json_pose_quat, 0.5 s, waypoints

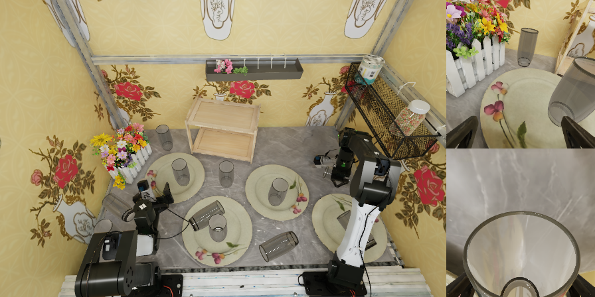R 402 -454 34, -8 -15 -99, 89 -46 0, 91. L 327 331 104, 97 10 -22, 13 -98 14, 91. Camera -125 61 887, 64 0 -77, -2 -100 -1
{"right": {"position": [0.402, -0.454, 0.034], "rotation": [0.044, 0.851, 0.518, -0.074], "gripper": 0.091}, "left": {"position": [0.327, 0.331, 0.104], "rotation": [0.015, 0.774, 0.096, 0.626], "gripper": 0.091}}

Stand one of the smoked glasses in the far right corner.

{"right": {"position": [0.401, -0.454, 0.030], "rotation": [0.042, 0.851, 0.517, -0.078]}}
